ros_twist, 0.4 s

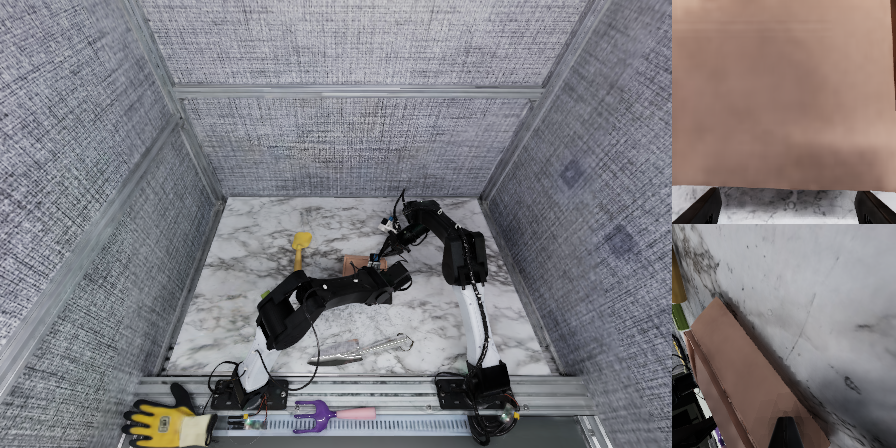R 434 -95 28, -23 72 -65, 18 -62 -76, 0. L 290 -41 31, 47 -2 -88, -9 -100 -3, 78. Camera -124 72 881, 64 0 -77, 0 -100 0

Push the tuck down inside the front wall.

right_twist: {linear: {x: -0.021, y: 0.003, z: -0.013}, angular: {x: 0.00, y: 0.01, z: 0.00}}
right_gripper: {position: 0.000}
left_twist: {linear: {x: 0.002, y: 0.002, z: -0.001}, angular: {x: 0.00, y: 0.00, z: 0.00}}
left_gripper: {position: 0.078}
